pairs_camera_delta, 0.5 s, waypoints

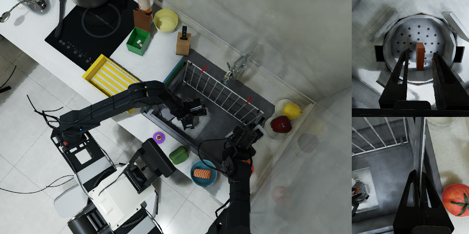R 264 81 942, 48 -23 85, 62 78 -14, 3. L 73 9 1253, 27 16 95, 13 97 -20, 24. Camera 1320, 0 -19 -98

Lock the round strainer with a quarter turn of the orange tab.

R: position x=+0 y=+0 z=+0 rotation rx=-0.1 ry=+0.0 rz=+0.1 grip=-3 | L: position x=-35 y=-106 z=-156 rotation rx=-7.3 ry=+2.4 rz=-30.6 grip=+26
